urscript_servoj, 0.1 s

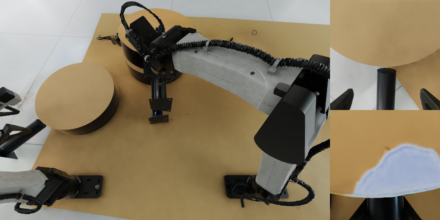R joints 46 119 104 -49 21 41, 390 11 143, 55 6 -83, 2 -100 -6, 40. L joints 56 91 68 -72 25 103, 201 478 115, 30 -32 -90, -72 -70 1, 93. Camera 31 -14 572, 41 1 -91, 0 -100 -1
servoj([0.8080, 2.0692, 1.8137, -0.8510, 0.3642, 0.7165]) # right
rq_move(146) # right
servoj([0.9707, 1.5940, 1.1819, -1.2632, 0.4401, 1.7906]) # left
rq_move(1) # left

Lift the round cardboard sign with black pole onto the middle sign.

servoj([0.8114, 2.1326, 1.8107, -0.8731, 0.4206, 0.7376]) # right
rq_move(255) # right
rq_move(0) # left
